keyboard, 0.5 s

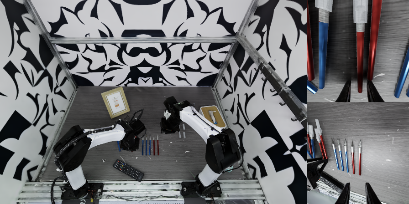R 71 762 394, -33 94 -3, 94 33 -1, 23. L -120 869 336, 2 100 2, 100 -2 -5, 28. Camera 885, 1 78 63, 100 -1 0

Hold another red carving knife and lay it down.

R> w1 z24 L> d1 r11 w1 i1 l1 x28
